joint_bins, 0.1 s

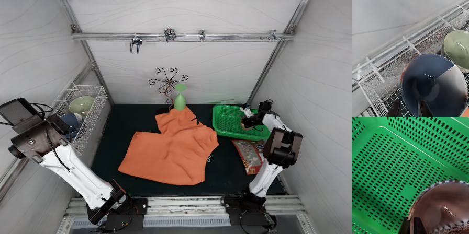R joints -19 113 88 -34 -19 -37, 477 -416 114, 55 14 -82, 36 -93 8, 6. L joints 50 75 124 -85 4 -4, 177 506 456, 57 57 -59, 75 -65 9, 21. Camera -130 64 877, 65 -2 -76, -1 -100 1

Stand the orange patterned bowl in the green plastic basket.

128 129 127 129 128 128 0 128 129 129 127 128 128 62
